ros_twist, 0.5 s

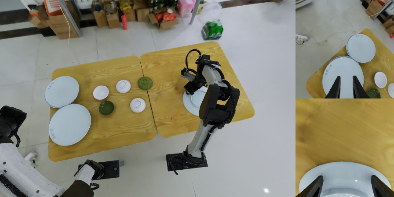R 395 -343 23, 1 3 -100, 55 -83 -2, 80. L 235 448 295, 55 41 -73, 76 -60 23, 20. Camera 48 -29 802, 37 -4 -93, -11 -99 0

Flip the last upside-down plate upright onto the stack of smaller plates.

right_twist: {linear: {x: -0.091, y: -0.078, z: 0.002}, angular: {x: 0.00, y: 0.00, z: 0.31}}
right_gripper: {position: 0.080}
left_twist: {linear: {x: 0.000, y: 0.000, z: 0.000}, angular: {x: 0.00, y: 0.00, z: 0.00}}
left_gripper: {position: 0.020}
